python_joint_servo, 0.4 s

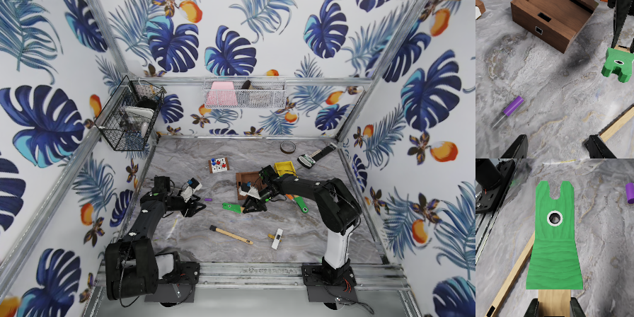R joints 34 111 68 -29 -55 -46, 247 23 77, -31 78 -54, 93 14 -34, 24. L joints 9 69 39 -37 48 46, 253 219 119, 35 -69 -63, -78 -59 22, 50. Camera -137 54 907, 63 0 -78, 1 -100 0
right.servo_j([0.587, 1.946, 1.183, -0.504, -0.958, -0.794])
right.gripper.move(0.024)
left.servo_j([0.157, 1.211, 0.675, -0.652, 0.832, 0.806])
left.gripper.move(0.050)

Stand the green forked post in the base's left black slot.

right.servo_j([0.502, 1.896, 0.762, 0.244, -1.200, -0.338])
right.gripper.move(0.012)
left.servo_j([0.039, 1.429, 0.661, -0.492, 1.187, 0.808])
